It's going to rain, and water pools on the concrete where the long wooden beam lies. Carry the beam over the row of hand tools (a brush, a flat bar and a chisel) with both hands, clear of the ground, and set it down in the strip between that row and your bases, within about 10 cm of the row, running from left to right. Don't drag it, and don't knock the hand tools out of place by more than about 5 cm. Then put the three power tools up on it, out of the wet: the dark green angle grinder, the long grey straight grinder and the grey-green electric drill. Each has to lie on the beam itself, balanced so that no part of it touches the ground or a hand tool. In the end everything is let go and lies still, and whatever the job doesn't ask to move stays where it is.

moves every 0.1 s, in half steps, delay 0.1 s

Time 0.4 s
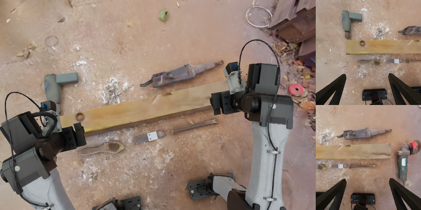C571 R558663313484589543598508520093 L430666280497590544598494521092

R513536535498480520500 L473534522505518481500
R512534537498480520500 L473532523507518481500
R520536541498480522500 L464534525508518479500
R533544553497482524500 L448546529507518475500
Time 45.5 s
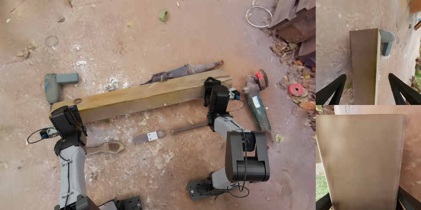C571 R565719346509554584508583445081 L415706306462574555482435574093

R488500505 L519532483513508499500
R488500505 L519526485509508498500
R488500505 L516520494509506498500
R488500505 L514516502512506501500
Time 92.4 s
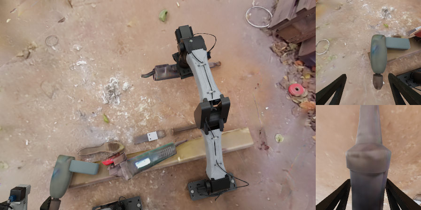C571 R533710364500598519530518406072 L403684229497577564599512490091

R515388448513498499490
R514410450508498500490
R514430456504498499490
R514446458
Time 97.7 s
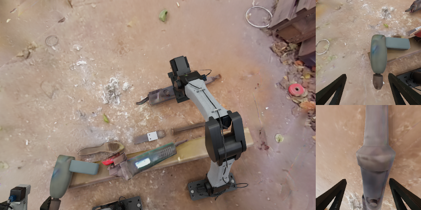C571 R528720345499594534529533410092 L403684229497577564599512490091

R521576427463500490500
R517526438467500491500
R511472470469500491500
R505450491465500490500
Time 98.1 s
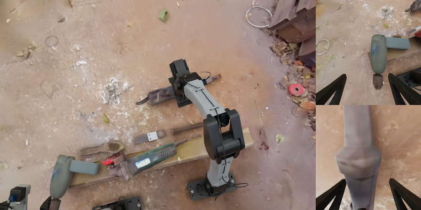C571 R530723340502597523530522407093 L403684229497577564599512490091

R497450524471500492500
R489456547479500494500
R491476539481500495500
R495492532485500496500
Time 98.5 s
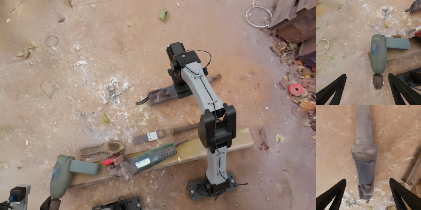C571 R529709344507599509530506405093 L403684229497577564599512490091

R500512516488500497500
R503524505492500498500
R507528496490500497500
R508528494490500497500
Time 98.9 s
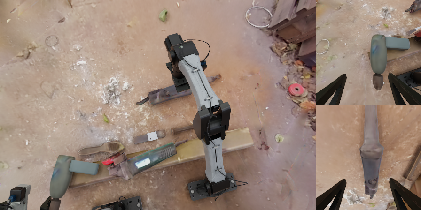C571 R528706348508599507530504405093 L403684229497577564599512490091

R508528494490500497500
R508528494490500497500
R506526493490500497500
R506518493492498498500
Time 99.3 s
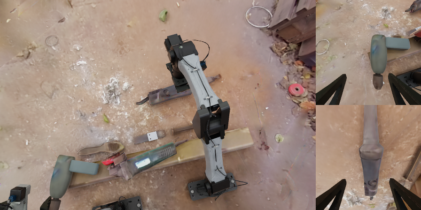C571 R528708347508600505530502405093 L403684229497577564599512490091

R503508497
hold
hold
hold
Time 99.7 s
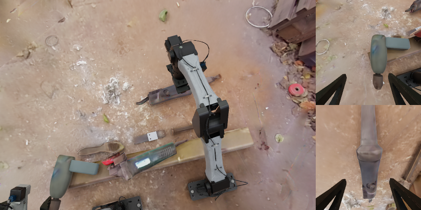C571 R529710347509600503531500405093 L403684229497577564599512490091

hold
R506520500501496502500
R513540497501494502500
R517558490498494499500
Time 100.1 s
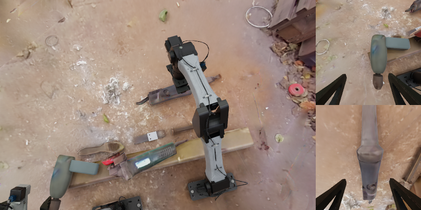C571 R529713347509600503532499405093 L403684229497577564599512490091

R513550489499494502500
R505542495505494504500
R504540495505496504500
R504530495
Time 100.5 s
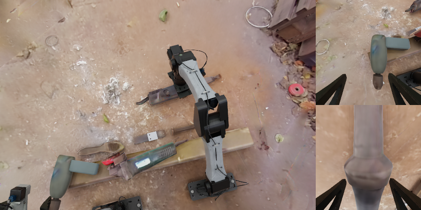C571 R531725347510600500534497406093 L403684229497577564599512490091

R503524497
R501508498
R499496496
R497490497
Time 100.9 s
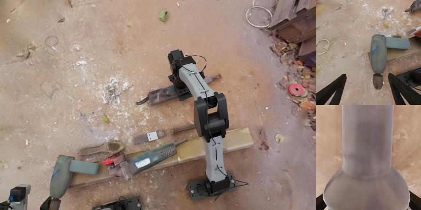C571 R532733347510600501535497406093 L403684229497577564599512490091

R496488499
R496488499
R496488499
R496486499
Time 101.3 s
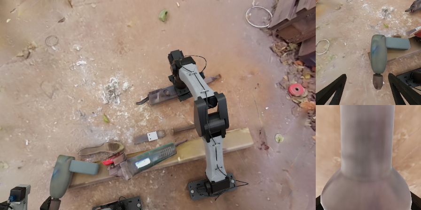C571 R532733346510600501535497406093 L403684229497577564599512490091

R496482501
R495482503506500502460
R497486503504500501460
R501492496498500499460
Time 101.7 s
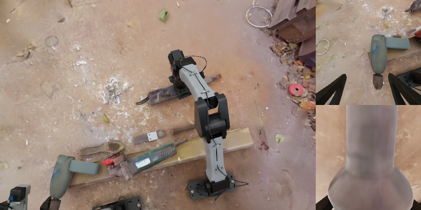C571 R532732347508600503535500406076 L403684229497577564599512490091

R499492496500500500460
R499492496500500500460
R499460502504500501490
R497426510510500503490
R495388517516500502490
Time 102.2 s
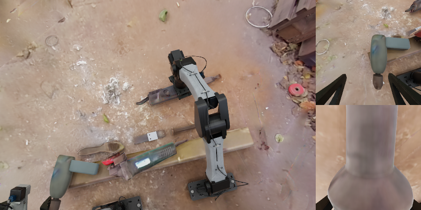C571 R532732347509600503535500406077 L403684229497577564599512490091

R493352533526500505490
R490356551533500507490
R483364576545500509490
R482374578547500509490
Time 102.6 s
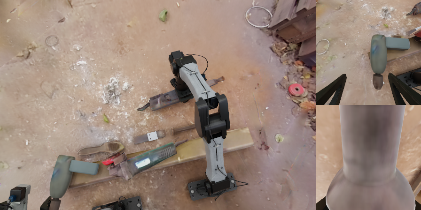C571 R533729341511599493534489407077 L403684229497577564599512490091

R490350549542500508490
R492352543540500507490
R491354547542500508490
R488356559545500509490
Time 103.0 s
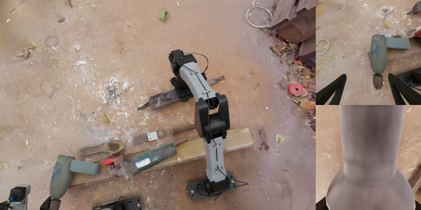C571 R533728341511599492534488407077 L403684229497577564599512490091

R487356561547500509490
R487356561547500509490
R487356561547500509490
R489360559545500509490
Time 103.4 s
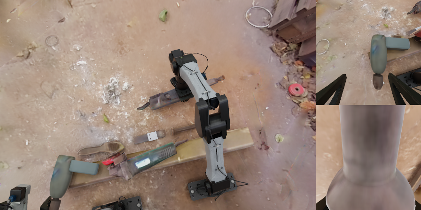C571 R533727341511599493534490407077 L403684229497577564599512490091

R497344532539500509490
R508348488527500506490
R518364445514500502490
R520392429504500499490
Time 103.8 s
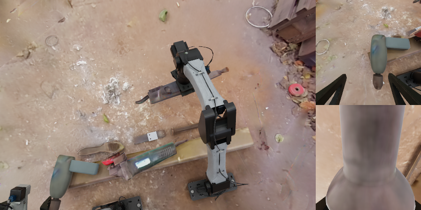C571 R533709342508600505534502406077 L403684229497577564599512490091

R523424425499500498490
R516468450
R508498477
R501512496
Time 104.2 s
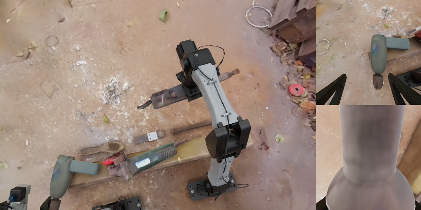C571 R536695331508600505534502406077 L403684229497577564599512490091

R500516500
R499514502
R500510500
R500506500
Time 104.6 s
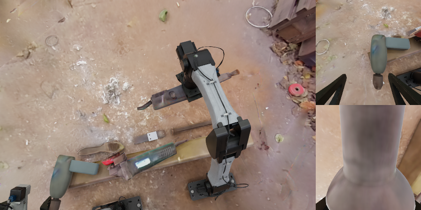C571 R537696331508600504534501406077 L403684229497577564599512490091

R500504500
hold
hold
hold
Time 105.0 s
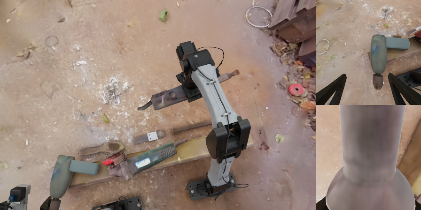C571 R537696331509600504534501406077 L403684229497577564599512490091

R520500489
R542500477499502502490
R565496462
R583484457501504502490
R583476463503504503490
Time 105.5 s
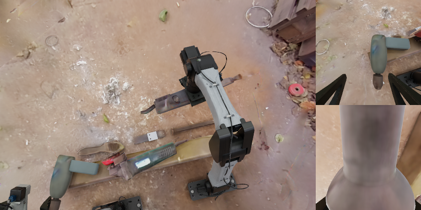C571 R540699328509600502534498406077 L403684229497577564599512490091

R579478464
R573486462503498503490
R572496458
R555500468497496503490
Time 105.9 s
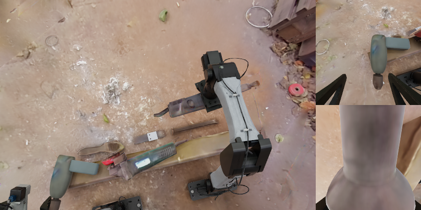C571 R554696321509600504529501404077 L403684229497577564599512490091

R555502468
R558502464499496504490
R565502454496498505490
R554502463496498505490
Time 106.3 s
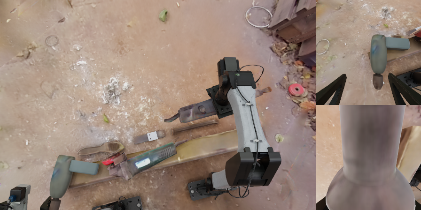C571 R566695313509600504527501404077 L403684229497577564599512490091

R550502462496498505490
R548506453496496505490
R554508442494496507490
R544508456494496507490
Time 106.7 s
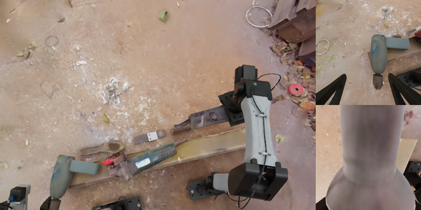C571 R576694306509600504524502403077 L403684229497577564599512490091

R538506455494494507490
R533510443493494509490
R532512430493496509490
R526512445493496509490
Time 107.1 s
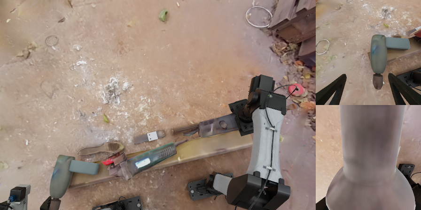C571 R583693297509600504523502403077 L403684229497577564599512490091

R520528458493496509490
R515544469493494510490
R511550476493494510490
R505538489493494510490
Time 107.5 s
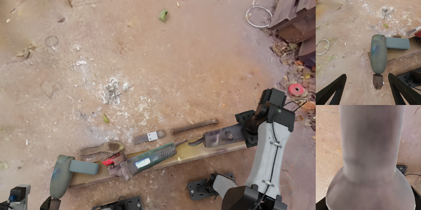C571 R588696287509600503521501402077 L403684229497577564599512490091

R500522500495494509490
R500514508497496510490
R500514508497498510490
R500516508495498509490
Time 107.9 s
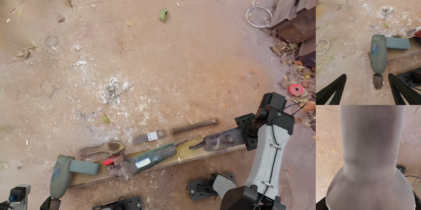C571 R588698286509600503523501403077 L403684229497577564599512490091

R498516508495498509490
R498516508495498509490
R498516508495500509490
R498514506496500507490
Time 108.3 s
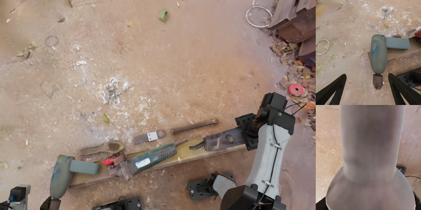C571 R588698286507600503523501403077 L403684229497577564599512490091

R499508504
R499512502
R500522500
R499522498
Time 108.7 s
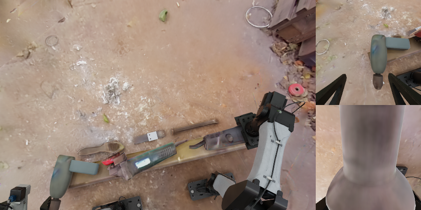C571 R588700287505600502524501403077 L403684229497577564599512490091

R496524493
R494524490
R495524495
R497520495
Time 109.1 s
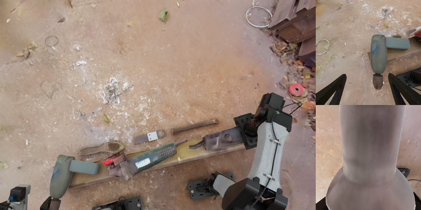C571 R588703287505600502524501403077 L403684229497577564599512490091

R497520495
R495522495
R496524493
R496518493
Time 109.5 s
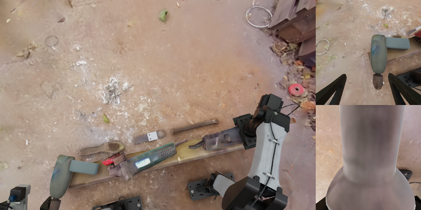C571 R589705288505600503524502403077 L403684229497577564599512490091

R496516493
R494516492
R496514491
R496514491
R496514493
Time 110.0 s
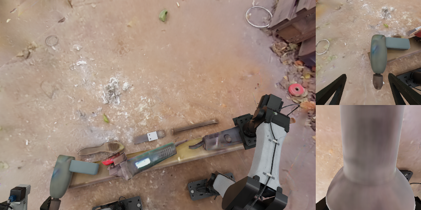C571 R589706288505600503524502403077 L403684229497577564599512490091

R494512492
R494510492
R494508492
R496506493
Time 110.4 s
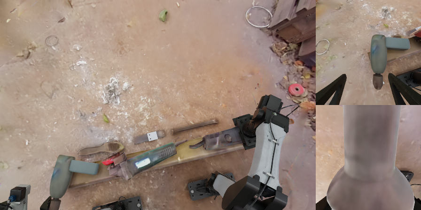C571 R589707288505600503524502403077 L403684229497577564599512490091

R496504493
R496504493
R497504495
R499502498
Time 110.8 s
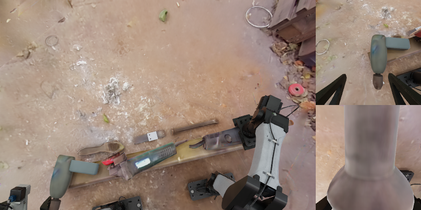C571 R589707287505600503523502403077 L403684229497577564599512490091

hold
R501502504500498500490
R506502510502498499490
R506502508502498499517
R505502505500498500517
R503502505500498500514
R503504505
